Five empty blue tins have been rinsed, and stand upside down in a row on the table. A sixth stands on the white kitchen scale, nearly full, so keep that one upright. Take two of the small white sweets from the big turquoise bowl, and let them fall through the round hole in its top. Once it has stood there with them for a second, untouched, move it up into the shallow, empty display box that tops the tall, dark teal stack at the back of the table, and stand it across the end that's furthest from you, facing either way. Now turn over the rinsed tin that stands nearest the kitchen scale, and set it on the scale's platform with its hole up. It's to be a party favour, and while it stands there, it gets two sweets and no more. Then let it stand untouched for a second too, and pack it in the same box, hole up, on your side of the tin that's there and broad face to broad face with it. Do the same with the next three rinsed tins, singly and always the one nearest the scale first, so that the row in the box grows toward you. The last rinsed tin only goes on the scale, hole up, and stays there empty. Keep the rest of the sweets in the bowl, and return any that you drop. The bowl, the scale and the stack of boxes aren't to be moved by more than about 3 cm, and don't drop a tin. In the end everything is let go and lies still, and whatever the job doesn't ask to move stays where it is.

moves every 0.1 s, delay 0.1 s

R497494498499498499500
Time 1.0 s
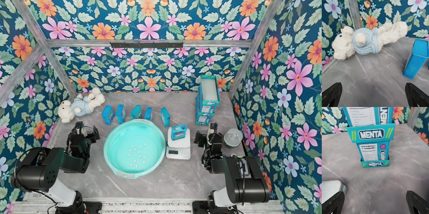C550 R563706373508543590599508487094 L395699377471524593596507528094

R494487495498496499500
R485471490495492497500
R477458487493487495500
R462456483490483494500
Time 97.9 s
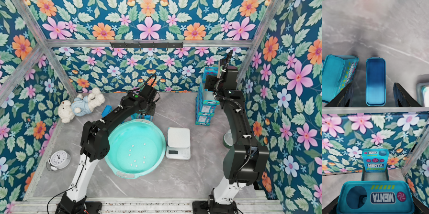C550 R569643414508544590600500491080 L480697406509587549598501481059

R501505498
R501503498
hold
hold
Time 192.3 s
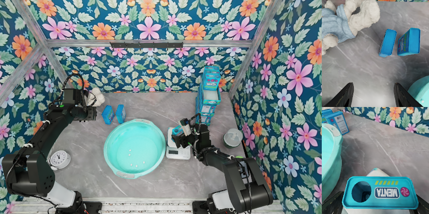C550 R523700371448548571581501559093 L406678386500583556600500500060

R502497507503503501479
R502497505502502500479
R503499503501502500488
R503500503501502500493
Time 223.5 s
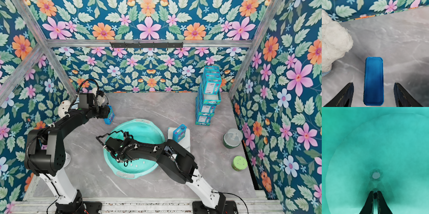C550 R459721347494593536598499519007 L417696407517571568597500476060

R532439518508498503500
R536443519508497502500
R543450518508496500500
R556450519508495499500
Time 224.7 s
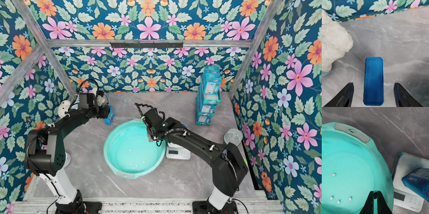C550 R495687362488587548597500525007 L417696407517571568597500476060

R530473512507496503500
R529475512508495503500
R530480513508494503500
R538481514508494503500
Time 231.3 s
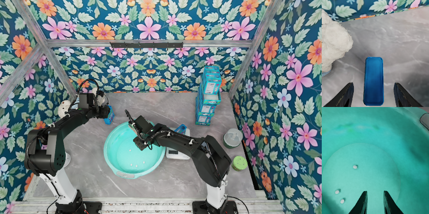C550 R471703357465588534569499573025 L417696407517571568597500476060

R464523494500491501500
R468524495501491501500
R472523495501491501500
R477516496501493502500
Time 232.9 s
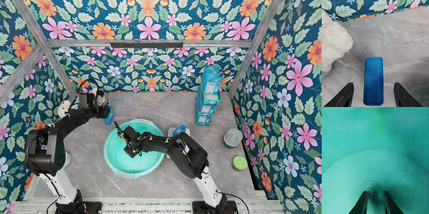C550 R456722356462588528559500581025 L417696407517571568597500476060

R496504495
R496504495
R497505495
R498504496
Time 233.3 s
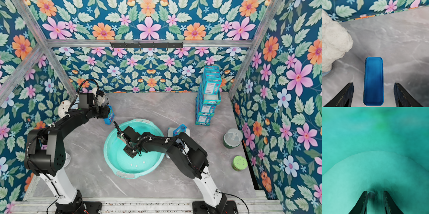C550 R456723355462588528558500581025 L417696407517571568597500476060

R500502498
hold
hold
hold
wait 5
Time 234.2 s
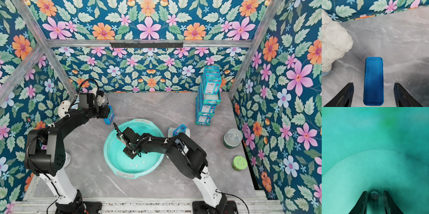C550 R455723354461588527557500582025 L417696407517571568597500476060

R500499500500500500480
R500499500500501500480
R500499500500501500491
hold
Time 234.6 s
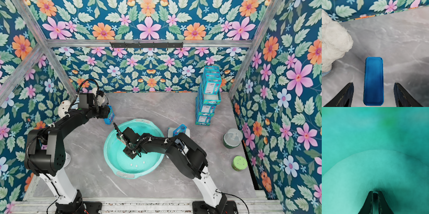C550 R455724354461588527557500582009 L417696407517571568597500476060

R501495500500502500500
R502490501501503501500
R509476504502506501500
R516463506502509502500
R528446509503513502500
R536432513505515504500
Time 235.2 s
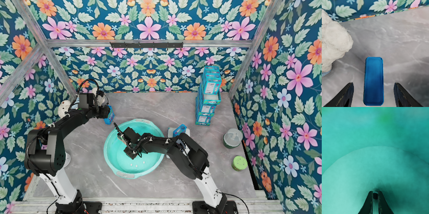C550 R457721354462589527559500580009 L417696407517571568597500476060

R548431518505518504500
R557438520505519503500
R563448518503519501500
R566455516503518500500
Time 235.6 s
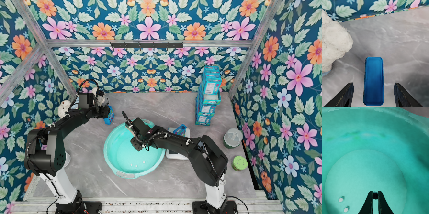C550 R469701359462585538571500571009 L417696407517571568597500476060

R560463513502515500500
R554468511502513500500
R548472509502512500500
R535480505502509500500
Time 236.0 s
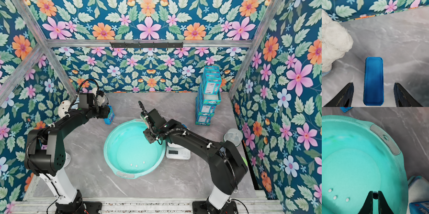C550 R486690364467583545580500560009 L417696407517571568597500476060

R536481505502508500500
R539480507502509500500
R545477510503510501500
R535479507503508501500
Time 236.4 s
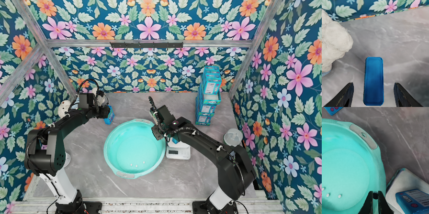C550 R497686366471583548585500552009 L417696407517571568597500476060

R534481505503506501500
R537484505503506501500
R545485507502508501500
R536485505502506501500
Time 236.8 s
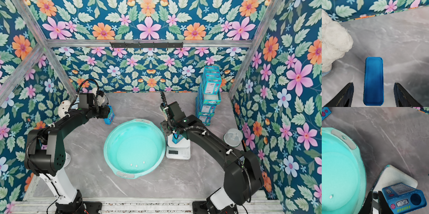C550 R509682370475581552590499544009 L417696407517571568597500476060

R532489505503505501500
R530495504503504501500
R532497505503505501500
R524493506504504502500
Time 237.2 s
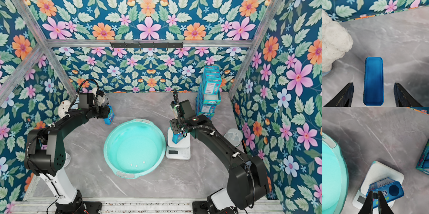C550 R520683371479582554593499537009 L417696407517571568597500476060

R515493507506502503500
R511495506506501503500
R511497505505501502500
R509495506505501502500
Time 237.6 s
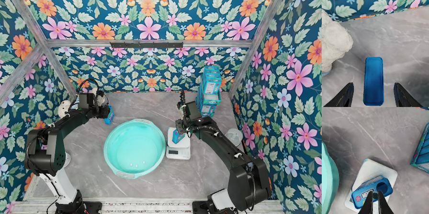C550 R526685372481582554594500533009 L417696407517571568597500476060

R507493506506501502500
R505491506506500502500
R504493505505500502500
R502492505506500502500
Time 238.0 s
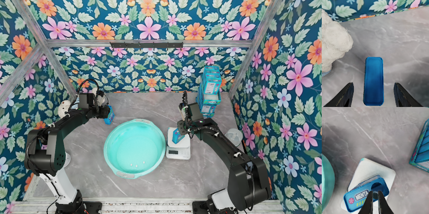C550 R528688373481582555595500533009 L417696407517571568597500476060

R502495504505500501500
R502495503505500501500
R502491504505500501500
R501490504505500501500
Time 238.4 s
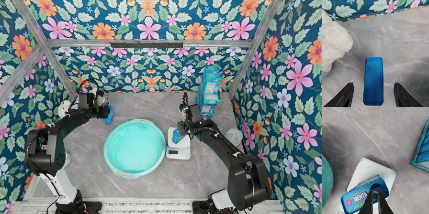C550 R528690373481581555594500533009 L417696407517571568597500476060

R501488504505500501500
R502489504504500501500
R502489503504500501500
R502489503504500501500
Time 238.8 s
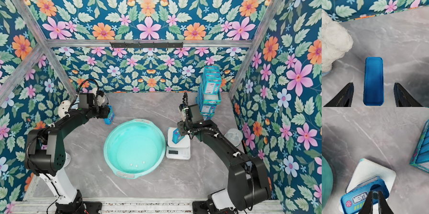C550 R528690373481581556594500533009 L417696407517571568597500476060

R501490503504500501500
R501491502503500501500
R500496501
hold
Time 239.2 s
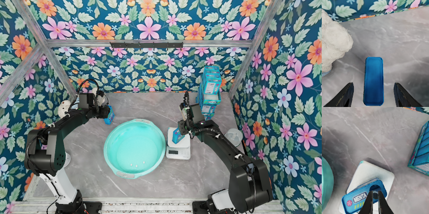C550 R528687374480579558594500533009 L417696407517571568597500476060

hold
hold
R500500500500500500516
R500500500500501500516
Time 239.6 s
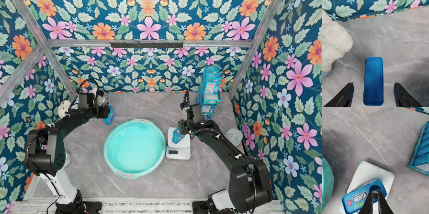C550 R528687374480579558594500533011 L417696407517571568597500476060

R500500500500501500511
hold
R500496500
R500493500500500500500
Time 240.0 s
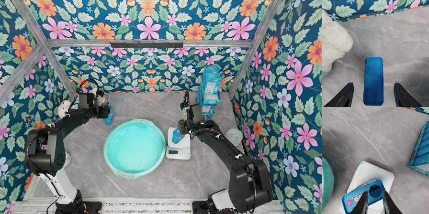C550 R528687374480579558594500533023 L417696407517571568597500476060

R500488498502498502500
R500484496504495503500
R500483493508491505540
R500487490511487506540
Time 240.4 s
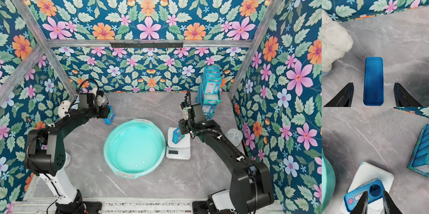C550 R529684374477576560594501535033 L417696407517571568597500476060

R498497487513483507540
R496500487515480509531
R493498489518478510521
R491494491520477511507
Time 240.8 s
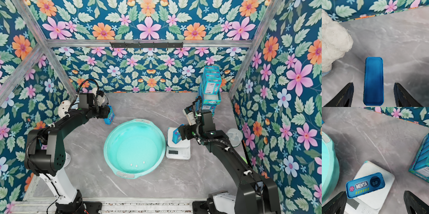C550 R531684368464568564589503546089 L417696407517571568597500476060

R487494494520478510500
R486496496519479509500
R485500499515484507500
R487500502512488505500
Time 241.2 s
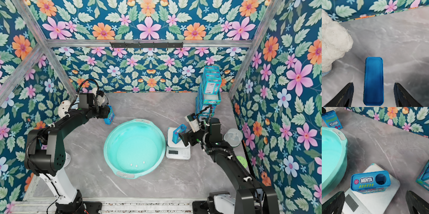C550 R530687365448554566580503561092 L417696407517571568597500476060

R489501504509491503500
R492504504506494502500
R495506503503496502500
R495507502501497501500
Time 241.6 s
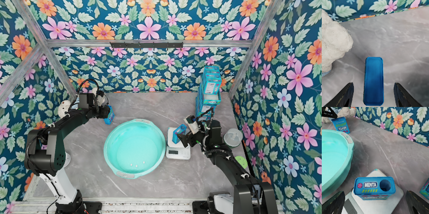C550 R528687366441546566575500566092 L417696407517571568597500476060

R494509502
R494511501
R495511500
R496509500
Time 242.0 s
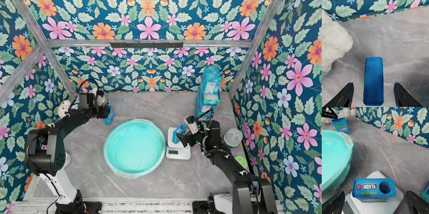C550 R528688367441545567574499567093 L417696407517571568597500476060

R496506500
R496506499
R496507499
R496507499
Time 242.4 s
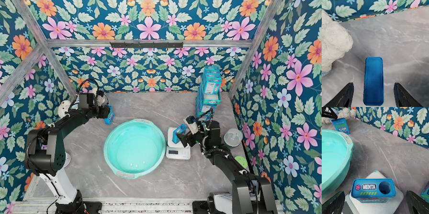C550 R528688367441544567574498567093 L417696407517571568597500476060

R497507498
R498504498
R499502499
hold
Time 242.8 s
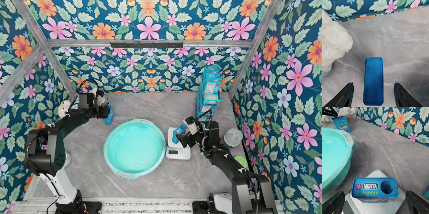C550 R527690367440545566574499567093 L417696407517571568597500476060

hold
hold
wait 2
R498503501
R497507503
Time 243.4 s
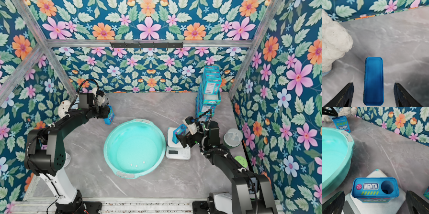C550 R527690367440545566574500568093 L417696407517571568597500476060

R494515507
R493520510
R494520511
R496517512502503500500
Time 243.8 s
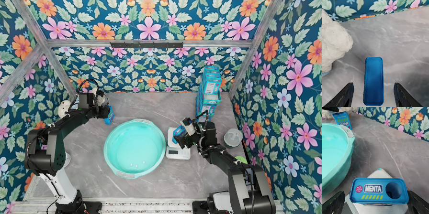C550 R524696368438547563572501570093 L417696407517571568597500476060

R499508511504504501500
R501503510504504501500
R503498508503504500479
R503497507503503500479
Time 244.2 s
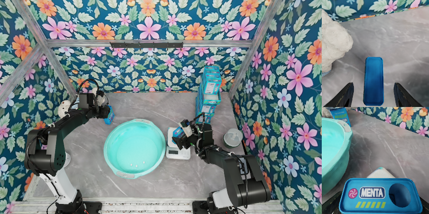C550 R523700369438546564572501569088 L417696407517571568597500476060

R503498505502503500488
R503498504501503500493
R503493505502503500493
R504487506503503500493
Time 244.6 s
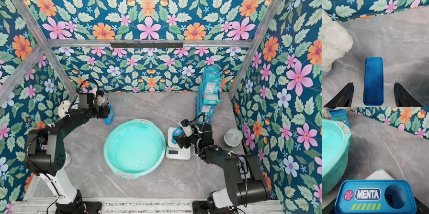C550 R523700370438545564572500569080 L417696407517571568597500476060

R511471510504508500490
R518454513505513500490
R530437518505520500490
R539430520503525501490
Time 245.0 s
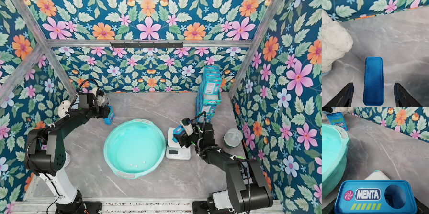C550 R524694371442544569576499565080 L417696407517571568597500476060

R549435520499529501490
R555444518495530501490
R557451516493531501490
R558452515493531501490
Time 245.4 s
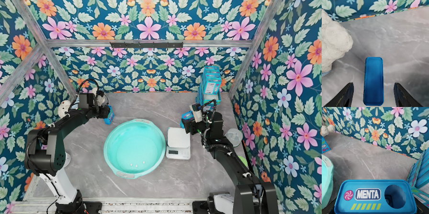C550 R536672378460539583589497545080 L417696407517571568597500476060

R559451514494531501490
R561449515495531501490
R561454517495531501490
R560463519494530501490
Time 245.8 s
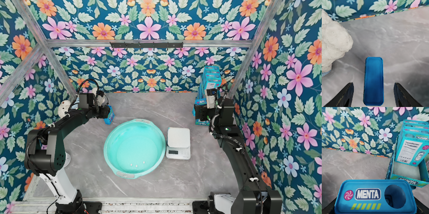C550 R552654385483540590598499519080 L417696407517571568597500476060

R546480512494523500490
R533491505495516500490
R522496500496511500490
R518493501498509500490
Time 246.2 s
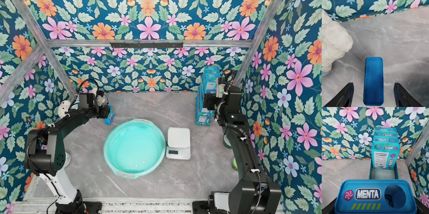C550 R563648390500545590600500500080 L417696407517571568597500476060

R518487503500509500490
R516485502502508500490
R514486501502506499490
R512488500502505499490
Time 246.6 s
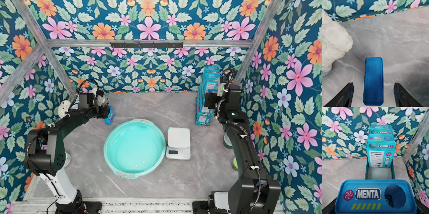C550 R565648391504547588600501496080 L417696407517571568597500476060

R511489500502505499490
R511488500502504499490
R510488500502504499490
R508489500502503499490
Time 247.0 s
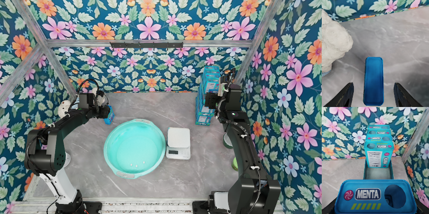C550 R566648391505546588600500494080 L417696407517571568597500476060

R505494500
R502499499
hold
hold
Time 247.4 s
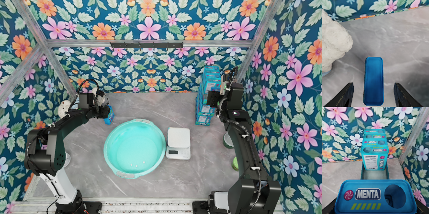C550 R568645391508545589600500492080 L417696407517571568597500476060

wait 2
R500499505
R500500511
R501500526
R501502537
R501505542
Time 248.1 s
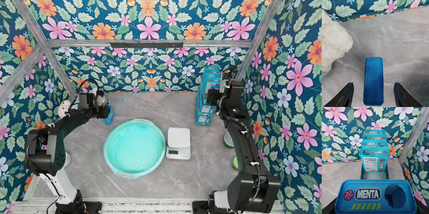C550 R568646395508546588600500491080 L417696407517571568597500476060

R501506541
R500501527503500500490
R499502522504500500490
R498504518505500500490
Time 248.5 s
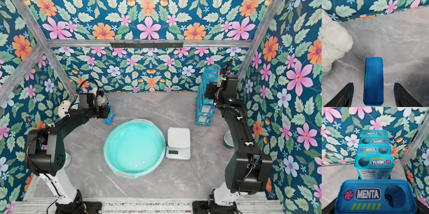C550 R569650406508548587600500491080 L417696407517571568597500476060

R498505516504499500490
R497509515503499500490
R496511512
R496512511
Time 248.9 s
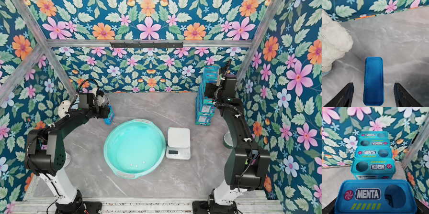C550 R570652410508547588600500491080 L417696407517571568597500476060

R496512509
R496515507
R496515507
R496516507
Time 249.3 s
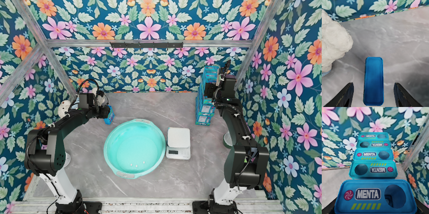C550 R570653411508545589600500491080 L417696407517571568597500476060

R496516507
R496516506
R496515505
R496512504
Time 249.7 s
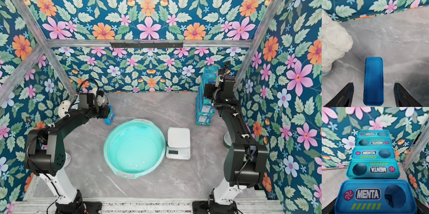C550 R570656413508545589600500490080 L417696407517571568597500476060

R496510504
R495509503
R495509503
R495509503
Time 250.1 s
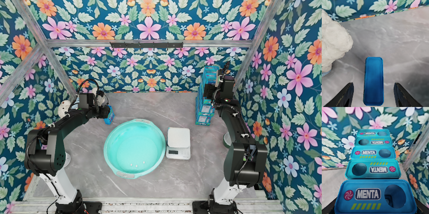C550 R570656413508545589600500490080 L417696407517571568597500476060

R496509503
R497509502
R498506501
R498502501
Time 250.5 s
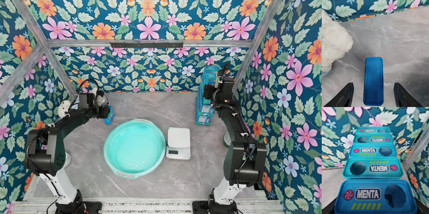C550 R570658413508545589600500490080 L417696407517571568597500476060

R498502500
R498502500
R498502499
R499502499
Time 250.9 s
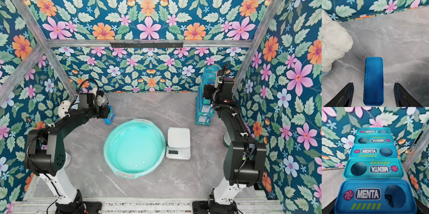C550 R570658414508544589600500491080 L417696407517571568597500476060

R499502499
R499502499
R499502499
R499502499
R499502499
R499502499
R499502499499500500514 L500505500
R500501499499500500514 L500509500
R500501499499500500511 L499520502
L497532502
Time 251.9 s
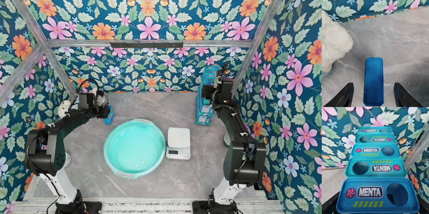C550 R569658414508545589600500491092 L417696408517571569597500476060

R502495497 L498538502
R502489495 L499535502
R501479487500500502500 L500521504
R500468479501499503500 L500511505
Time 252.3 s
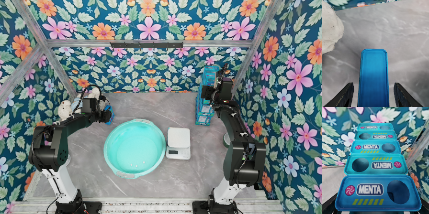C550 R569660413508547588600500491092 L417707407517573566597500476060

R497459468501497507500 L500505504503500500465
R494452459502495510500 L500504502502500500465
R496458468503496509500 L500506500500500500481
R493472466501495512500 L500506499500500500492
